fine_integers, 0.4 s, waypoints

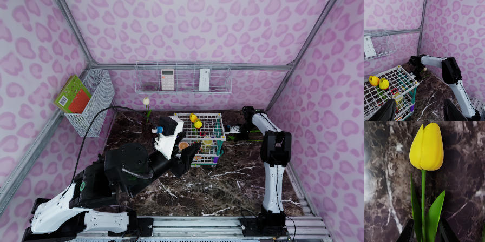R 477 -276 26, 4 28 -96, 100 -9 2, 29. L 151 42 519, 67 -72 -15, -71 -69 12, 55. Camera -81 59 886, 63 1 -77, 0 -100 -1
47656,-27579,2606,-21730,-19822,-3301,2874,15071,4223,51861,18959,-6872,15410,5479

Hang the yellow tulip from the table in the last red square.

47251,-27386,1796,-21601,-19875,-3366,2958,15064,4246,51777,18909,-6891,15373,5552
